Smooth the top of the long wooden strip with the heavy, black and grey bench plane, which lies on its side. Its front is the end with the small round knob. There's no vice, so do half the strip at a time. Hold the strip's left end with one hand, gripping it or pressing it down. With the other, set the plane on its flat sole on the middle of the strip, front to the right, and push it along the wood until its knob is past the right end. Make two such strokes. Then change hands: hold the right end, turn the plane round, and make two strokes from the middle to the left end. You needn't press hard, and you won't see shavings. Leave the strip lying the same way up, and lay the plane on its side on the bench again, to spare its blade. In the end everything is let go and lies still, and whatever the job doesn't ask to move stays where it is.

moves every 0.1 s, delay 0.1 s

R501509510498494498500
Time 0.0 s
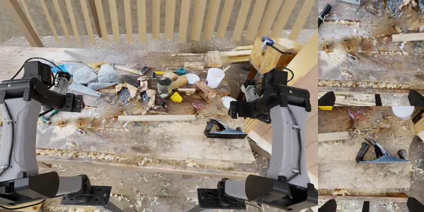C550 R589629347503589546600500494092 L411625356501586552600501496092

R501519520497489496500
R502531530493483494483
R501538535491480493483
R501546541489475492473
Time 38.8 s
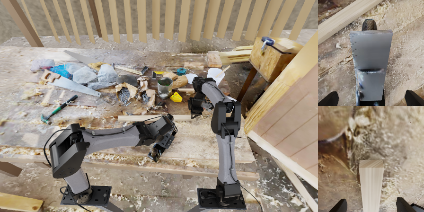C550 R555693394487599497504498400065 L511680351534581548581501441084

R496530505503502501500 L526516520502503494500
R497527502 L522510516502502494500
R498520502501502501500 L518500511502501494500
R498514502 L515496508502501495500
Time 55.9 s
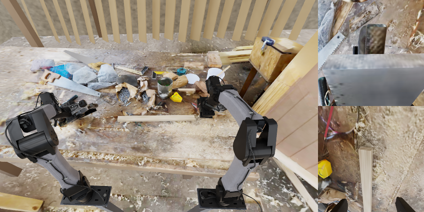C550 R561670380487595528504529404063 L389683392531570565547548426055

R501516505 L473488524535494532490
R501516505 L475492514535492534490
R501516505 L477496506536490536490
R501516505 L478498500537489538490
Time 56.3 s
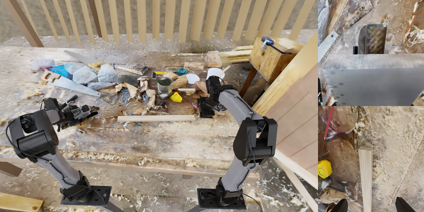C550 R561670380487595528504529404063 L391689390530568567545552428055

R501516505 L479498495540488541490
R501514505 L481501489543487543490
R501509504 L484503484543487543490
R501504502 L487505479544487542490
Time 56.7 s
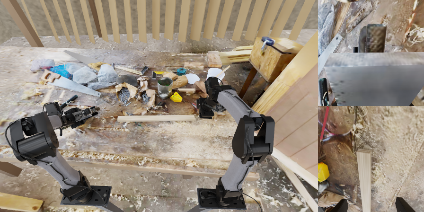C550 R561673381487596526504527404063 L391690390526562574542561433055

R500502500 L488511476538487538490
R500502500 L490517472532487534490
L490519469526486530514
L490522467520486526507
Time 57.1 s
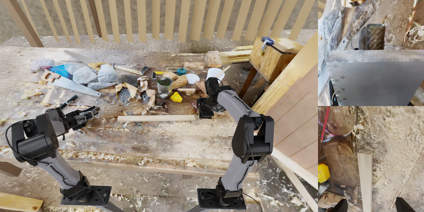C550 R561674381487596527504527404063 L392690389523554581536573441055

L490524464514486522531
L488528463506486516522
L481526464499486511513
L479525460496486508500
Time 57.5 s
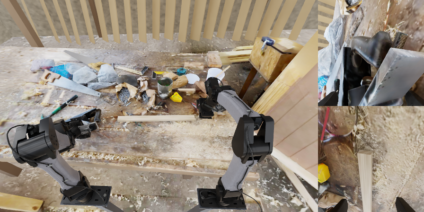C550 R561674381487596526504527404063 L397695380521546586527582450085

L481530450491485504500
L487541444484485500500
L489528453483487498500
L489511463484488498500
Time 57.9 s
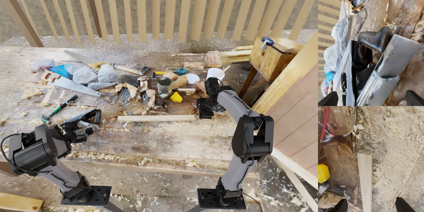C550 R561674381487596526504527404063 L395690371520543588527584453085

L489490473490490500500
L489481482493492500500
L487493489495492500500
L485506495495491500500
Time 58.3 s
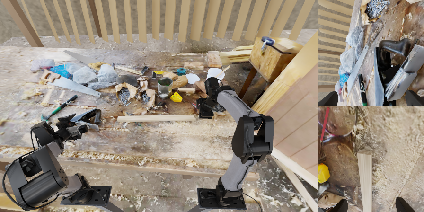C550 R561674381487596526504527404063 L396670367523535591523588459085

L482529496491488499500
L478539496489486499500
L475542497489484500500
L474542498489483501500
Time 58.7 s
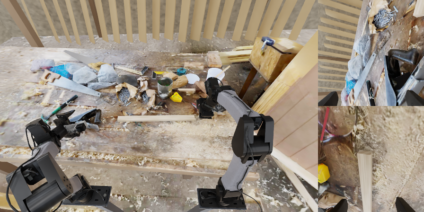C550 R561674381487596526504527404063 L399664367529532590523589461085

L473542498489483501500
L472541498489483501500
L473541498489483502500
L473538499490483502500
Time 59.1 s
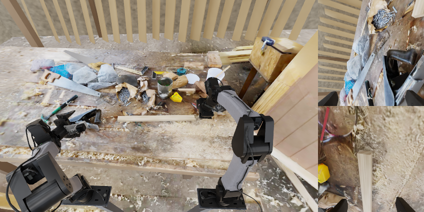C550 R561674381487596526504527404063 L399666366529533590524588460085

L475529500492485504500
L475517502494486506500
L478508502497488507500
L481506501497490506500
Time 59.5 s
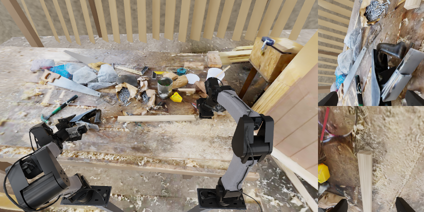C550 R561674381487596526504527404063 L396673366524537590528586457085

L486506500497492504500
L490506500497494502500
L493504500498496501500
L496503500
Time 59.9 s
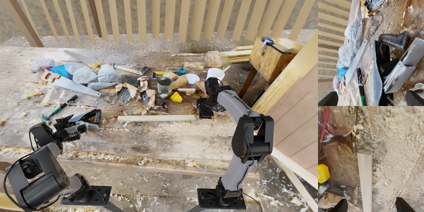C550 R561674381487596526504527404063 L393674366517540590527586457085

hold
hold
hold
hold
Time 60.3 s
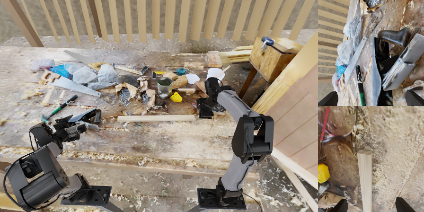C550 R561674381487596526504527404063 L392674366515541590527586457085

hold
hold
hold
hold
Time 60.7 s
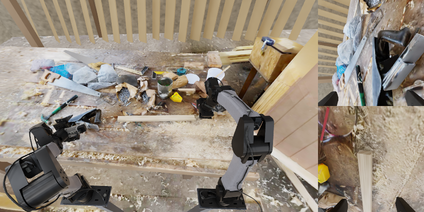C550 R561674381487596526504527404063 L392674366515541590528586457085

hold
hold
hold
hold
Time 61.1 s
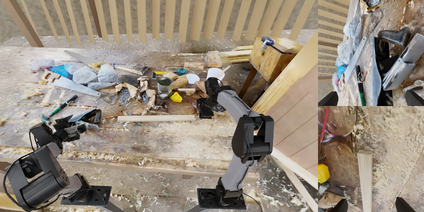C550 R561674381487596526504527404063 L392674366515541590528586457085

hold
hold
hold
hold
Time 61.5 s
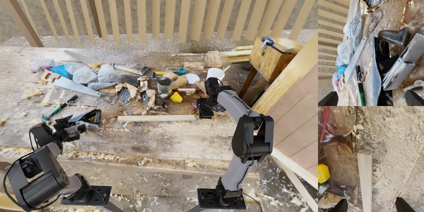C550 R561674381487596526504527404063 L392674366515541590528586457085

done
